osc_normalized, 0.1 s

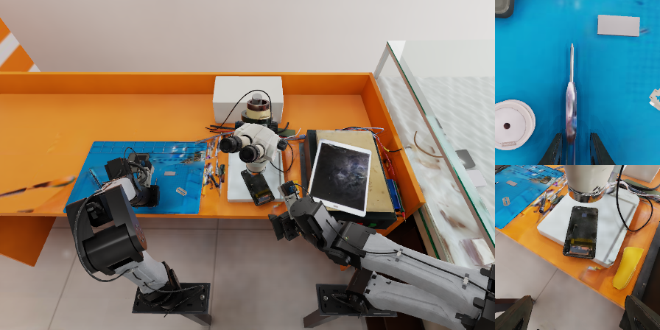R 212 -59 133, 67 39 -63, 50 -86 1, 89. L 309 375 21, 41 -4 -91, 1 -100 4, 27. Camera -121 39 841, 57 1 -82, 1 -100 -1

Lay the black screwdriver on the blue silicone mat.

[0.000, 0.000, 0.000, 0.000, 0.000, 0.000, -0.93, -0.008, -0.023, 0.060, -0.017, 0.033, 0.026, 0.42]
